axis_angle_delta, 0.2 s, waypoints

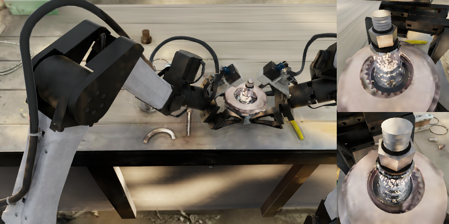R 361 -225 40, 19 81 -56, 97 -25 -3, 92. L 363 -162 41, 12 -89 -44, -99 -14 1, 89. Camera -82 15 568, 63 -1 -78, -2 -100 0

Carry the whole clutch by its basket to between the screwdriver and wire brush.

right position: -0.3 2.3 0.7; rotation: 0.87 -0.45 0.20 9.2; gripper: 8.6
left position: -0.7 -2.6 2.3; rotation: -0.91 -0.39 -0.11 8.6; gripper: 8.4
